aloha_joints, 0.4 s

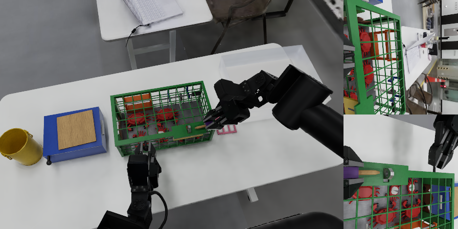R joints -34 -44 43 -98 -6 30 70, 459 -137 157, 0 64 -77, 100 0 0, 17. L joints 16 14 -25 -123 12 31 20, 433 71 140, 91 -21 -36, -22 -97 0, 18. Camera 153 62 863, 46 -11 -88, -24 -97 0
[0.287, 0.253, -0.437, -2.150, 0.211, 0.545, 0.342, 0.17, -0.595, -0.765, 0.745, -1.710, -0.104, 0.518, 1.219, 0.16]

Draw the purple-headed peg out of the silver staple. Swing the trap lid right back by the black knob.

[0.287, 0.253, -0.437, -2.150, 0.211, 0.545, 0.342, 0.00, -0.105, -1.036, 0.401, -2.047, -0.364, 0.684, 0.825, 0.00]
